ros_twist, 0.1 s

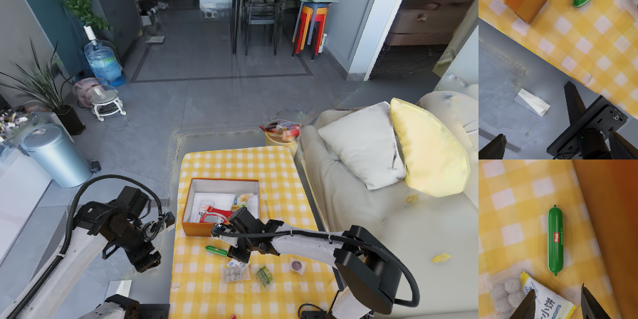R 208 8 65, 16 49 -86, 95 -31 0, 38. L 159 248 180, 10 -13 -99, -77 -64 1, 91. Camera -104 -21 859, 68 0 -73, 0 -100 0

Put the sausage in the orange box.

right_twist: {linear: {x: 0.000, y: 0.000, z: 0.000}, angular: {x: 0.00, y: 0.00, z: 0.00}}
right_gripper: {position: 0.038}
left_twist: {linear: {x: 0.000, y: 0.000, z: 0.000}, angular: {x: 0.00, y: 0.00, z: 0.00}}
left_gripper: {position: 0.092}
